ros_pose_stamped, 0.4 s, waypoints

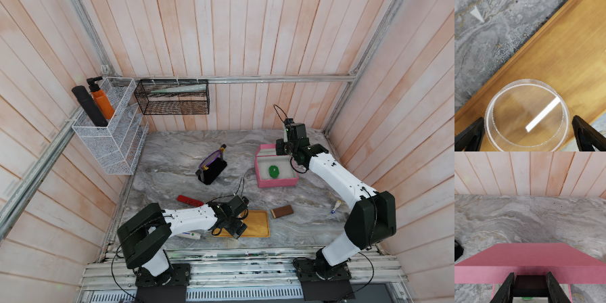R 457 -199 234, 77 3 -64, 4 -100 0, 34. L 187 32 33, 24 -25 -94, -71 -71 1, 92. Camera -115 59 895, 63 -1 -78, -3 -100 -1
right_pose: {position: {x: 0.4572, y: -0.1991, z: 0.2345}, orientation: {x: -0.906, y: -0.017, z: -0.424, w: 0.007}}
right_gripper: {position: 0.0339}
left_pose: {position: {x: 0.1866, y: 0.0321, z: 0.0331}, orientation: {x: 0.909, y: -0.377, z: 0.162, w: 0.071}}
left_gripper: {position: 0.0920}

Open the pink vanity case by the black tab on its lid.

right_pose: {position: {x: 0.5088, y: -0.1959, z: 0.2439}, orientation: {x: -0.913, y: -0.020, z: -0.406, w: 0.009}}
right_gripper: {position: 0.0302}
left_pose: {position: {x: 0.1890, y: 0.0295, z: 0.0242}, orientation: {x: 0.909, y: -0.377, z: 0.163, w: 0.071}}
left_gripper: {position: 0.0922}
